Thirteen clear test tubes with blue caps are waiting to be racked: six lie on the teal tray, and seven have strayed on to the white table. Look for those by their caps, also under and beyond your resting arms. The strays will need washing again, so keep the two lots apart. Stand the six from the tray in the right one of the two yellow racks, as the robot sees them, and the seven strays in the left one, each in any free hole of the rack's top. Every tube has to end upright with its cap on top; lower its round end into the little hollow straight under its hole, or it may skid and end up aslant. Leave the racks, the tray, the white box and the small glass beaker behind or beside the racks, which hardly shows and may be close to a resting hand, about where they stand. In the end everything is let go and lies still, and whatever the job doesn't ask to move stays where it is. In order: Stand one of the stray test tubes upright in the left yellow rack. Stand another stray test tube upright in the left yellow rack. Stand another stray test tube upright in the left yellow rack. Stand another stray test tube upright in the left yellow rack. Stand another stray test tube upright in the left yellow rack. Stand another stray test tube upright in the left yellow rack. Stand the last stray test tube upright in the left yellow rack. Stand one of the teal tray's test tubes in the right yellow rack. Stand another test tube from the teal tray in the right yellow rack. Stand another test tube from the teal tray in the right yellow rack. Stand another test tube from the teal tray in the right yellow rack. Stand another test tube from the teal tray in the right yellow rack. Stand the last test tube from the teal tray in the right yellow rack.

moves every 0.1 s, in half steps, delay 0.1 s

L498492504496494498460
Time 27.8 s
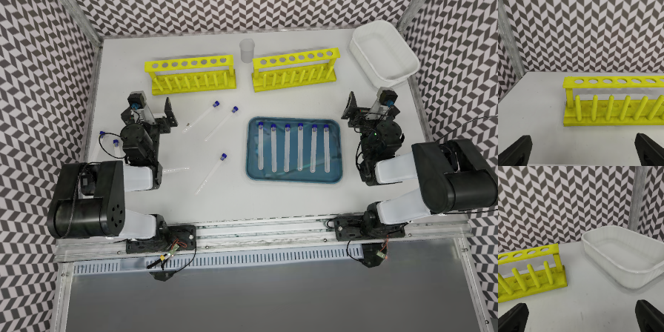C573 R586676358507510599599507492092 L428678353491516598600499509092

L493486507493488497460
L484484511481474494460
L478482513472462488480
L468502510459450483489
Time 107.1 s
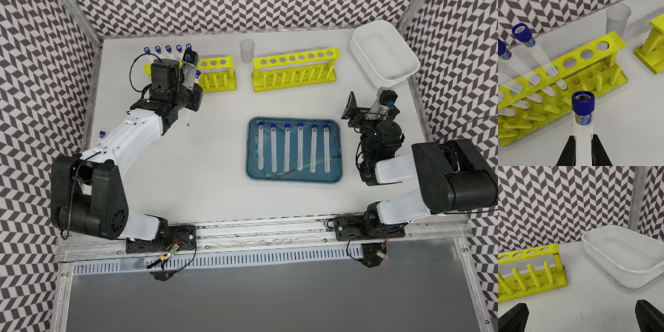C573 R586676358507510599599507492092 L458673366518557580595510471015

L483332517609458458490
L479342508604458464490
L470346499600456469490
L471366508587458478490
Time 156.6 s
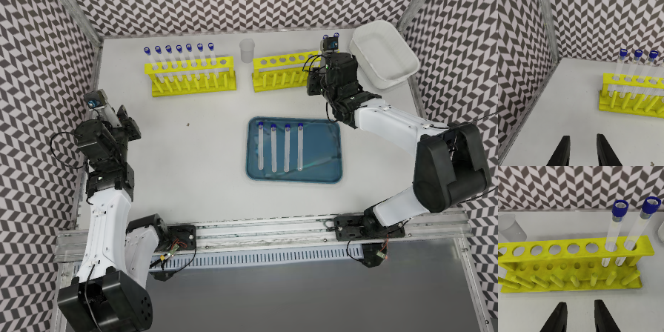C573 R548676375489563577599504511025 L412662338477534591597500525025

R495550364399520495500
R490556353393518497500
R490566350390516496500
R496570344390514496500
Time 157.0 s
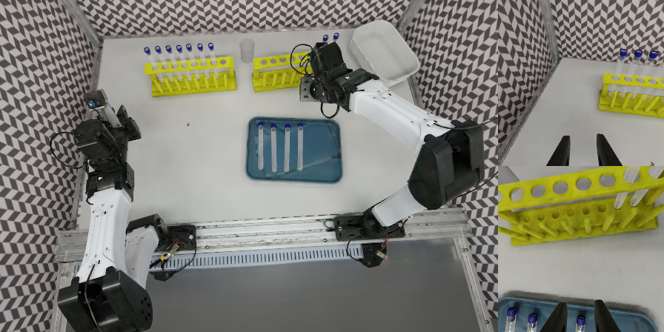C573 R543681361491589545600508504025 L412662338477534591597500525025

R504560356403514497500
R504546370417512500500
R506534401438510499500
R504524426457508498500
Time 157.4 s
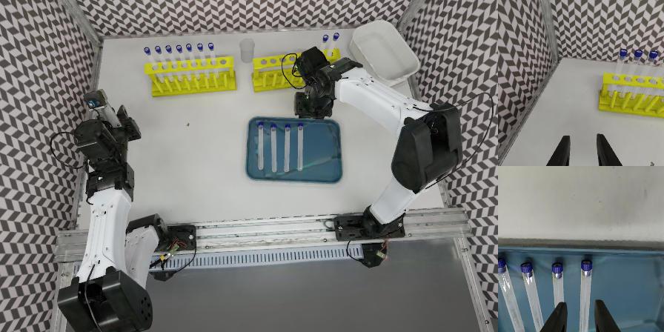C573 R542692345493600506600507497025 L412662338477534591597500525025

R504508453474506498500
R505496469484504499500
R509494474486504498500
R511494478488504496500
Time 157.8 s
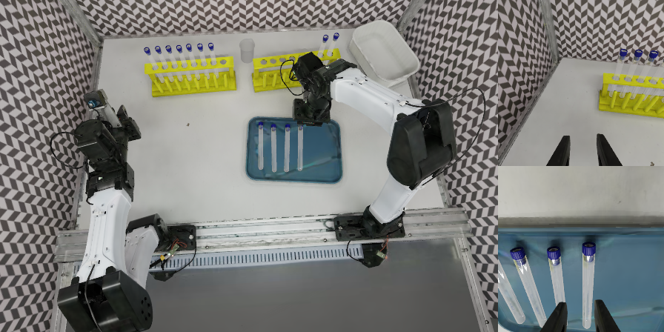C573 R541693342491600500600509495025 L412662338477534591597500525025

R512494479489504495500
R512494479489504495500
R512494482490502497500
R508494487493502497500
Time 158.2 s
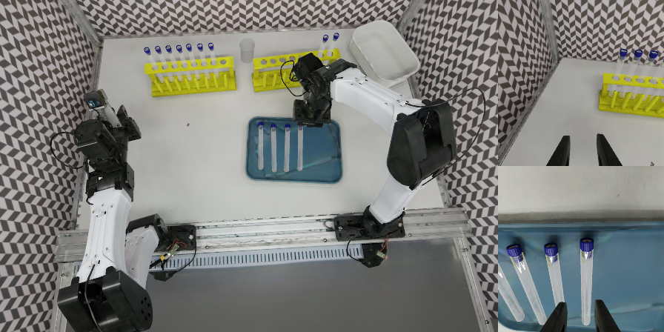C573 R542693340493600497600507494025 L412662338477534591597500525025

R505494494
R503494500
R501496502
hold
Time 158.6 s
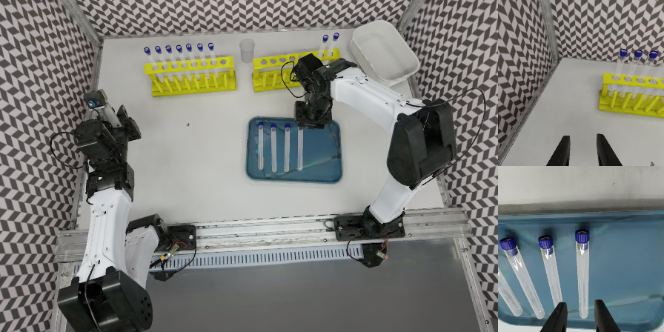C573 R542693339493600495600506493025 L412662338477534591597500525025

hold
hold
R500510503499498498513
R498520501496498498513
R500546500491498494508
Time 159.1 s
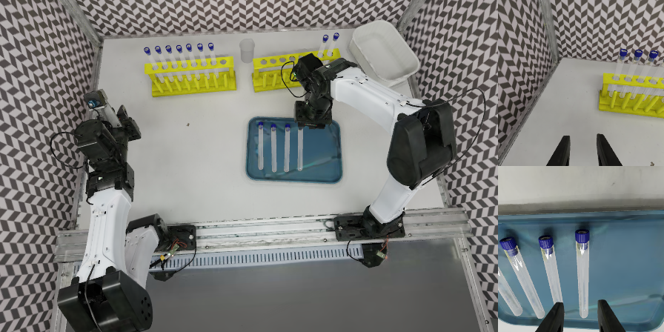C573 R542693339494600494600506493037 L412662338477534591597500525025

R499566498487498492500
R498574501487498492500
R498572501488498494500
R498554504492498496500
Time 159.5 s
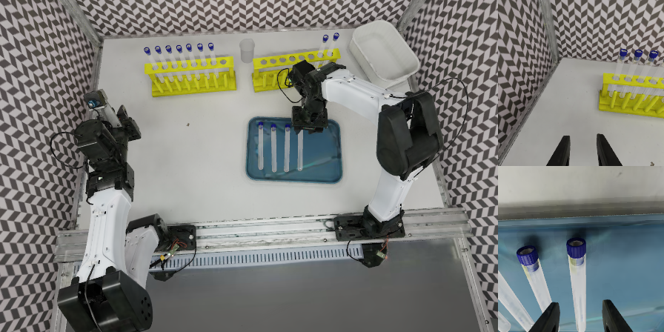C573 R542704338498599486600501493038 L412662338477534591597500525025

R498540504
R498522504
R498512504
R498508501
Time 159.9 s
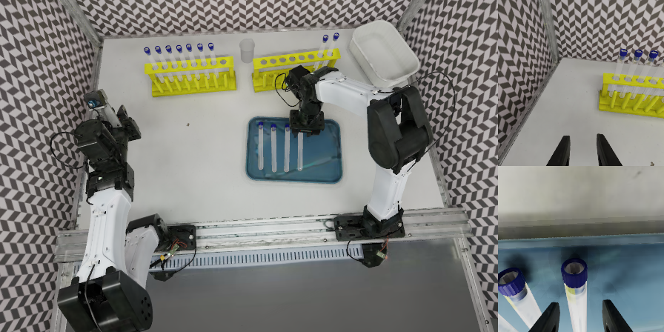C573 R542707339499599485600500493038 L412662338477534591597500525025

R500508500
R500508500
R500508500
R502508499
R502508499
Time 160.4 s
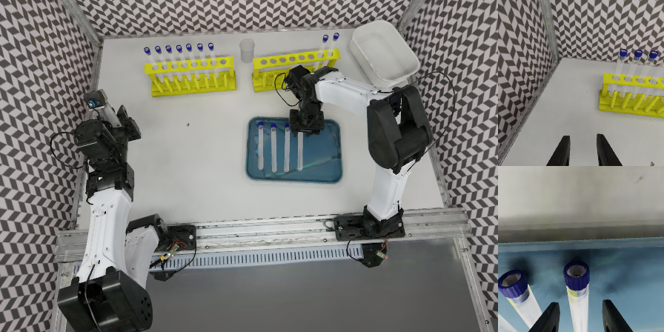C573 R542708339499599485600500493038 L412662338477534591597500525025

R500506497
R500504497
R502502496
R502502496
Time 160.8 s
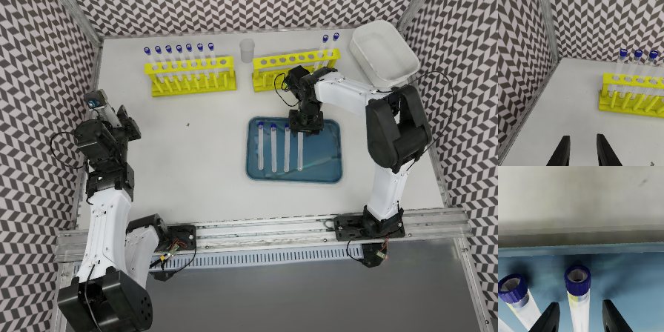C573 R542708339499599485600500494038 L412662338477534591597500525025

R502502496
R502502496
R502502496
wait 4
R500498500500500500462
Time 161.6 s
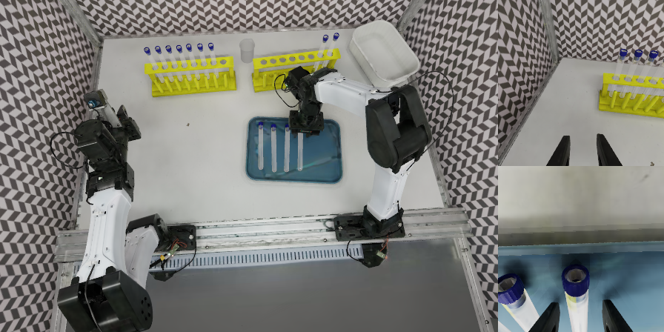C573 R542709339499599484600500494038 L412662338477534591597500525025

R500498500500500500462
R500498500500500500483
R500498500500500500486
R501478504503500500486
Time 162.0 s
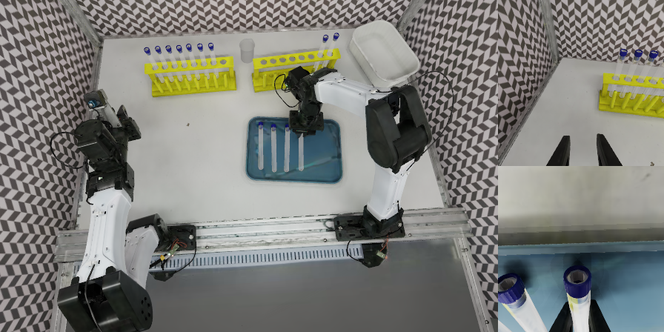C573 R542709339499599484600500494015 L412662338477534591597500525025

R499458508504500499486
R499418520516498501490
R497378534526496502490
R496350571554492504490
R496336598577488505490
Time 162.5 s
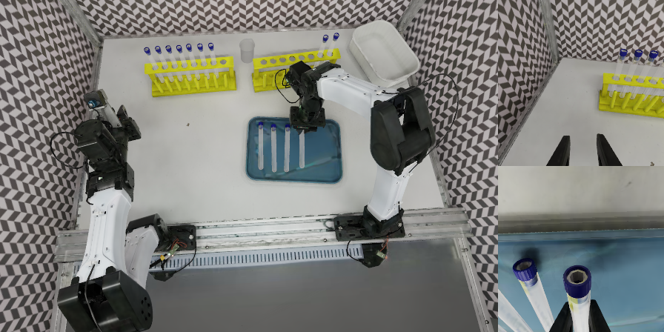C573 R541698342498600492600502495015 L412662338477534591597500525025

R498340619598488504490
R496344637612488507490
R498352643621488508490
R502352643625490508490
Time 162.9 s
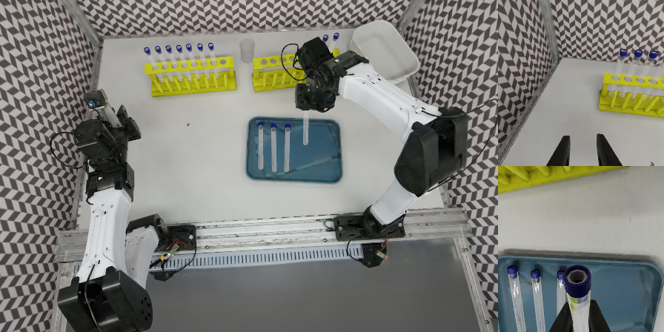C573 R542678356493593535600506504015 L412662338477534591597500525025

R506348637625492510490
R508336636626492512490
R509336628621494516490
R511338617616492516490
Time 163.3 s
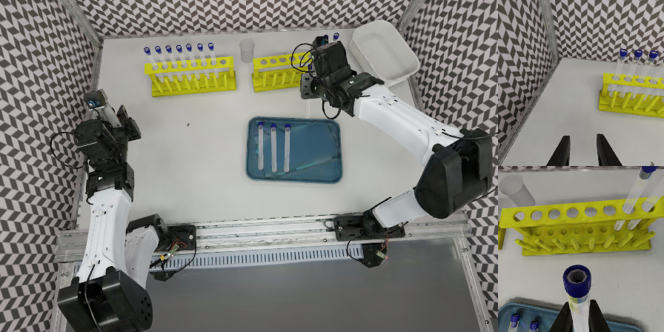C573 R544669371487567573599504514015 L412662338477534591597500525025

R510346601608492515490
R510348588604490515490
R499364582586490515490
R491388577571488514490
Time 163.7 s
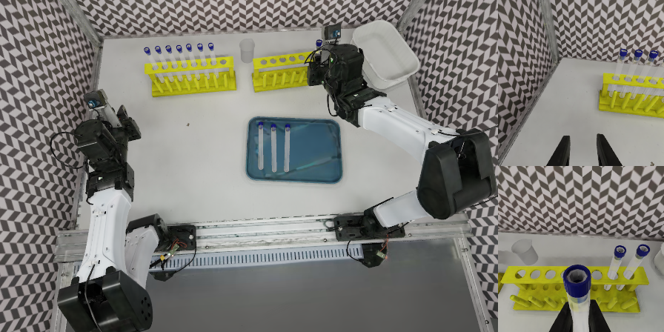C573 R547658384483534592598501518015 L412662338477534591597500525025

R484428560547490508490
R482450547531492505490
R486442532525494507490
R490430524523496508490
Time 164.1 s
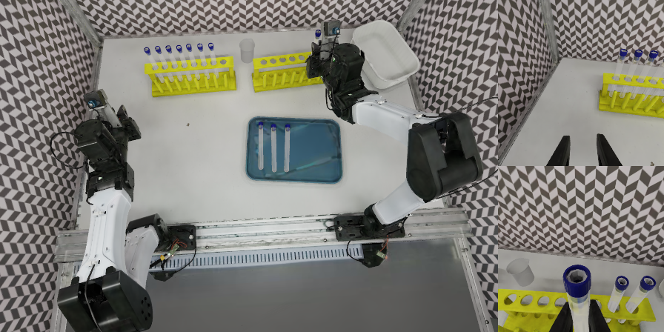C573 R546661390479528594598498522015 L412662338477534591597500525025

R494426516524498510490
R496428515523500508490
R496432515523500508490
R496432515523500508490
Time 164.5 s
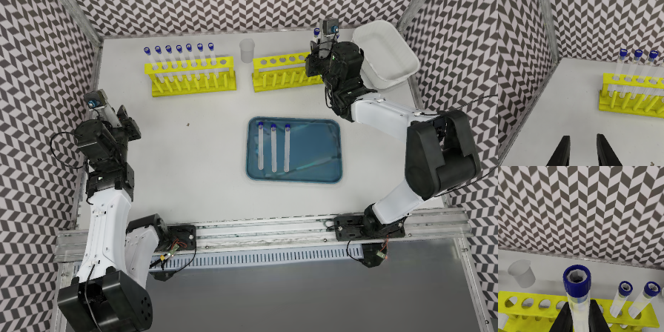C573 R545659391478526594597498523015 L412662338477534591597500525025

R496440512520500508490
R499456508515500507490
R500474503508500504490
R501488502
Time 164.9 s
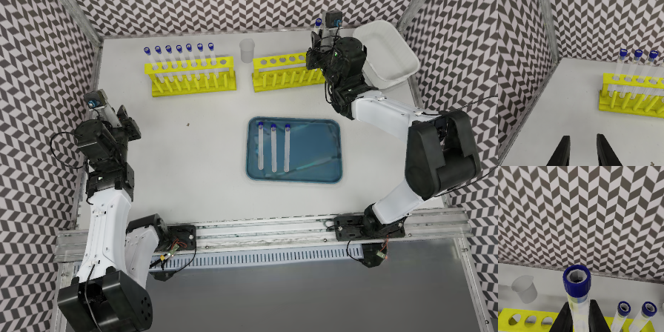C573 R545652393478517596597499523015 L412662338477534591597500525025

R502494499
hold
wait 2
R494502512
R487504526
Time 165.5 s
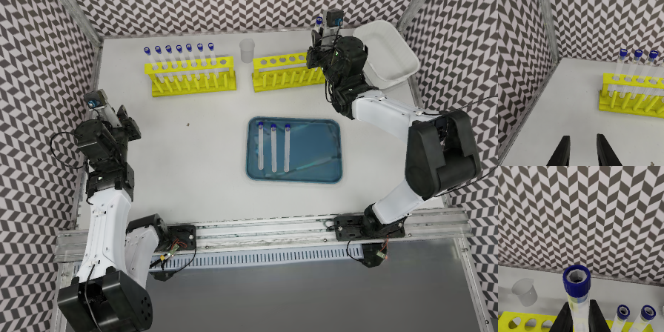C573 R545651393478517596597500523015 L412662338477534591597500525025

R478516542
R473540553
R483570531492500496490
R494580509492500496490
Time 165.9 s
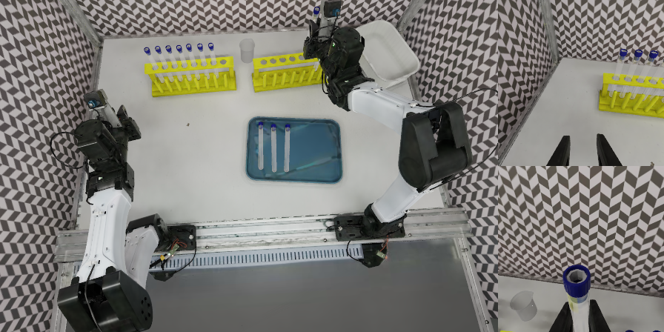C573 R542651400477515596597500523015 L412662338477534591597500525025

R499578496
R498582494
R498592497494500499490
R499596498493500497490
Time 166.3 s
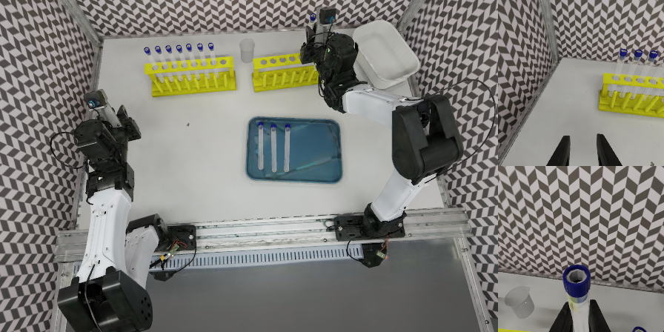C573 R542658400477514596597500523015 L412662338477534591597500525025

R500594497493500497490
R499588496
R501588494
R501588494
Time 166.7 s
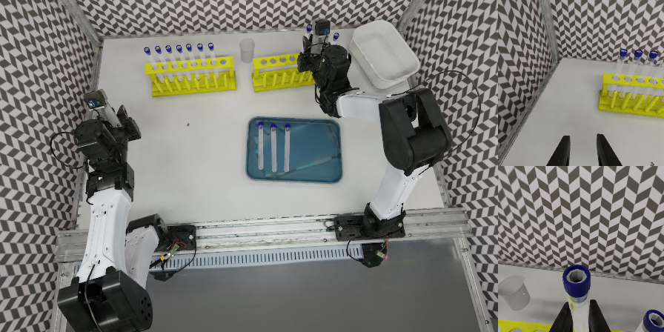C573 R542668400477515596597500523015 L412662338477534591597500525025

R499580498
R497570502
R498552501
R499540498
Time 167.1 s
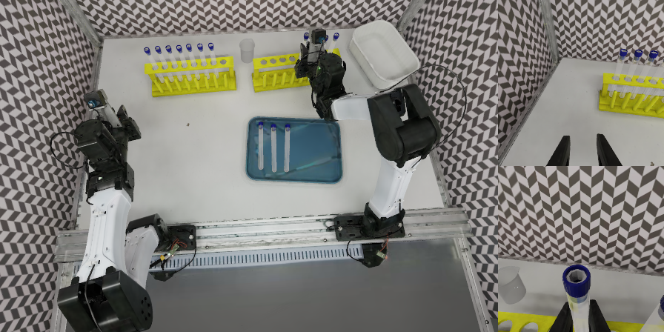C573 R541675401477516596597500523015 L412662338477534591597500525025

R499528498
R500528497
R500530497
R500532497
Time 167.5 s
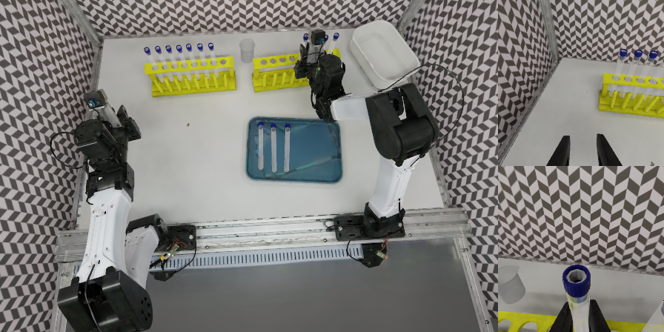C573 R541675401477515596597500523015 L412662338477534591597500525025

R499530496
R499524496
R499514496
R499510496
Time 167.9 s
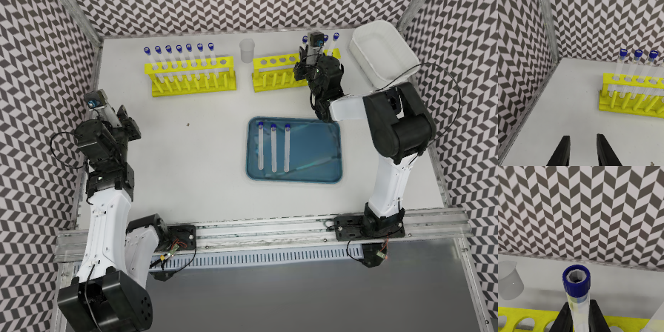C573 R541678401478516596597500523015 L412662338477534591597500525025

R499508496
R500508497
R500506497
hold
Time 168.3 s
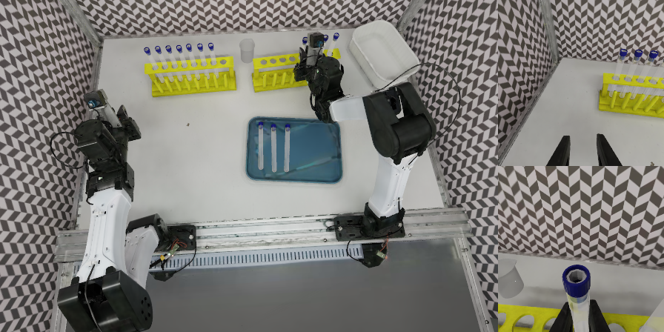C573 R541678401478517596597500523015 L412662338477534591597500525025

hold
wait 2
R500500500501500502514
R500500500501500502511
R502480486504500502509
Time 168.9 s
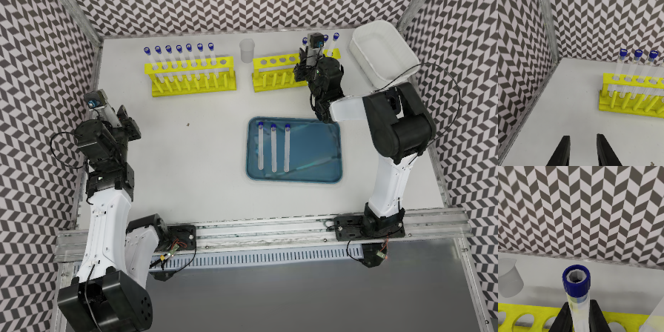C573 R542678401478517596597500523026 L412662338477534591597500525025

R504460471
R508448441496502501500
R507424419493504500500
R497424412478508501500
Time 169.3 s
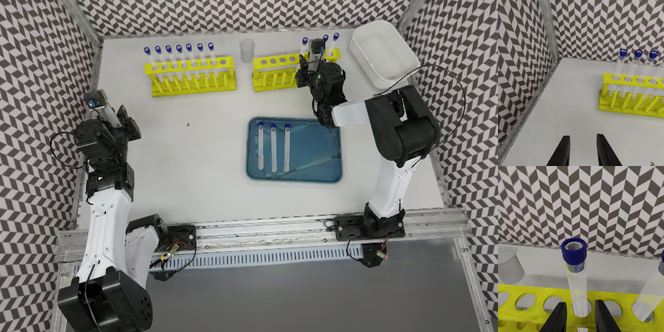C573 R543677393478521595597499523026 L412662338477534591597500525025

R489446415463512499500
R489494418443514496500
R493534417428518492500
R496556415419520489500
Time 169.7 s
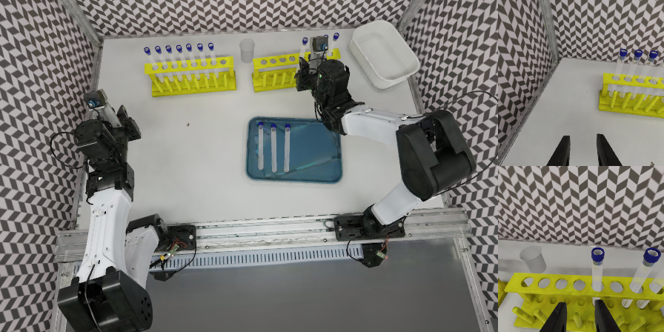C573 R539670381479537591598503521026 L412662338477534591597500525025

R498562406415520486500
R499558391410520487500
R503552378406520488500
R502550367400520490500
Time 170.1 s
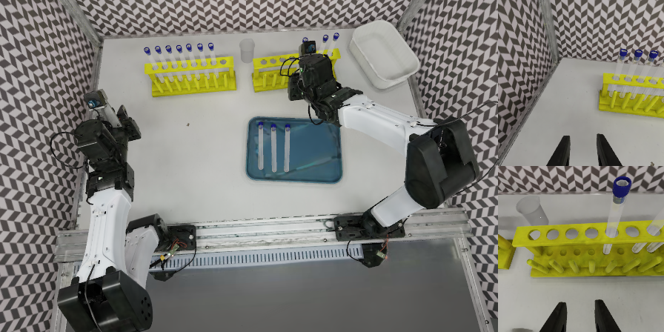C573 R534676370486569571599506513026 L412662338477534591597500525025

R499560356391520491500
R499574349387518492500
R500572344388516493500
R507560353401514494500
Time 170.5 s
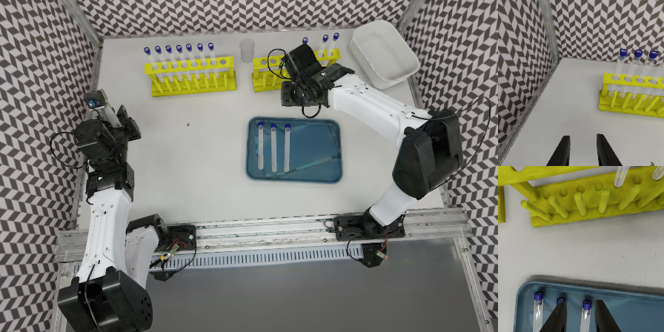C573 R531685355490594533600509503026 L412662338477534591597500525025

R510544368414512496500
R509534398437510498500
R509526425456508497500
R508510453473506497500
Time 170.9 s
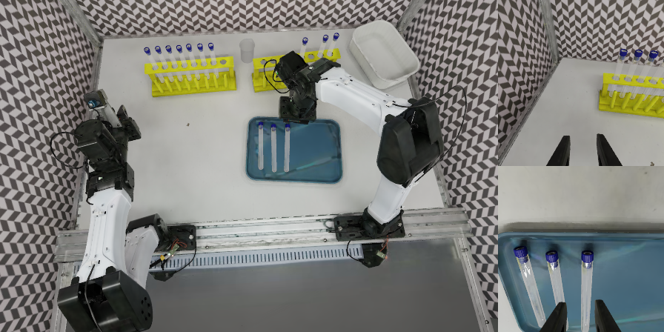C573 R531693342491600501599509495026 L412662338477534591597500525025

R509500467483504497500
R510496473487502495500
R512496475489502495500
R513494476488502494500
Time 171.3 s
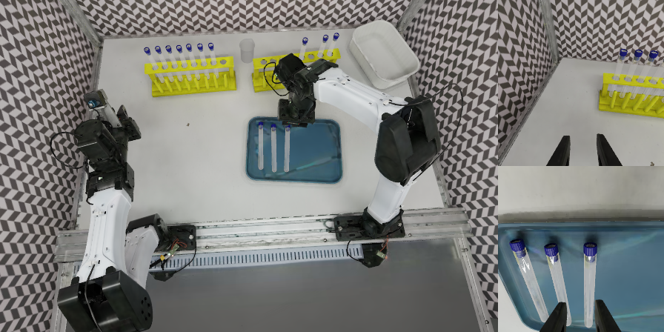C573 R530693341489599499599510494026 L412662338477534591597500525025

R513496476488502494500
R512496479491500494500
R508494487495500496500
R504494492
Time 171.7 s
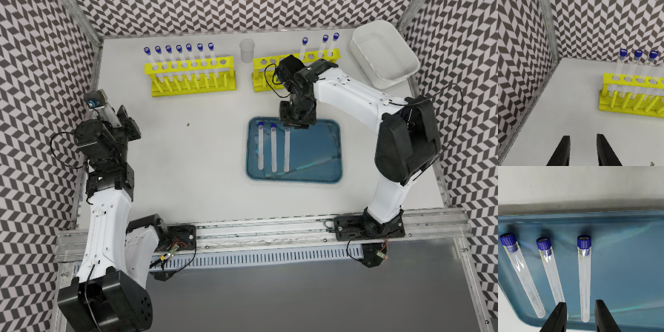C573 R531693339492600495599508493026 L412662338477534591597500525025

R500494497
R498494501
R497494502
R496494505
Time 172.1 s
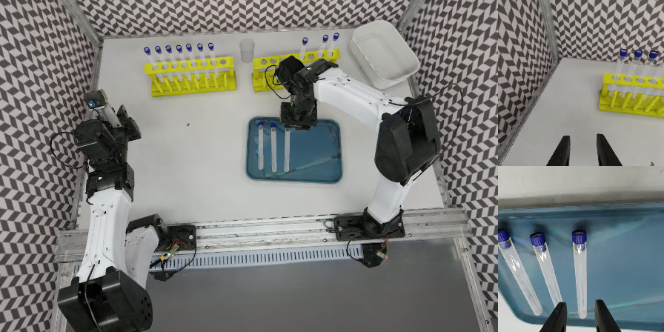C573 R532693338493600494600507493026 L412662338477534591597500525025

R497496502
R497496502
R498498501
R498498501
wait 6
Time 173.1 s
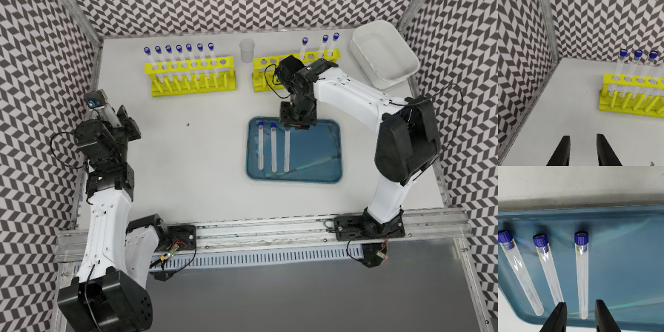C573 R532693338492600494599507493026 L412662338477534591597500525025

hold
R498508497496498498513
R497520495495496496513
R495544493491496494508
R494568495486496490500
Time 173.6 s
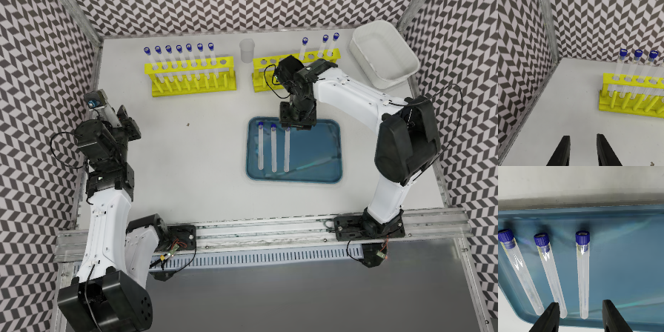C573 R531693338492600494600507494038 L412662338477534591597500525025

R497584495482498488500
R499590496482498488500
R502568499489498491500
R501550502494498495500
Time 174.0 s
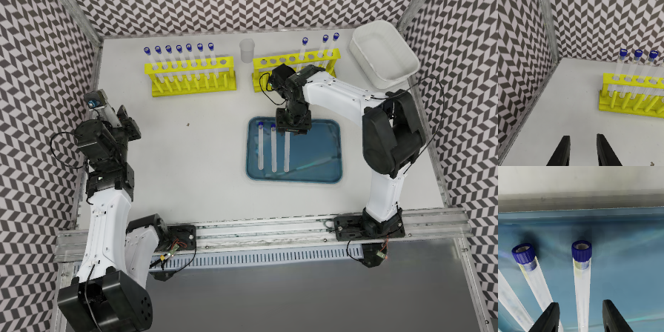C573 R530704337497599487600502494038 L412662338477534591597500525025

R502534499495498496500
R502530496494498495500
R505530494491498494500
R507530493491498494500
